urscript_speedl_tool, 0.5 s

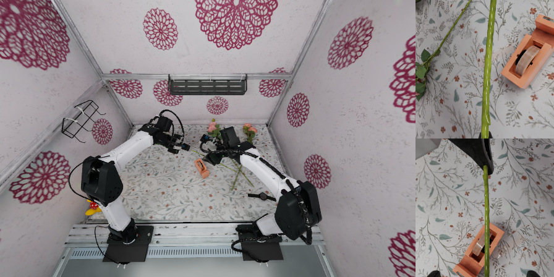R -5 593 390, -67 68 31, 42 0 91, 69. L -123 620 448, 65 74 16, -34 47 -81, 1. Camera 797, 0 77 64, 100 0 0

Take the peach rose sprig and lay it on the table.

speedl(in_tool([-0.094, -0.008, -0.070, 0.03, -0.28, -0.07]), a=5) # right
rq_move(65) # right
speedl(in_tool([-0.059, 0.001, 0.017, 0.06, -0.03, -0.07]), a=5) # left
rq_move(255) # left
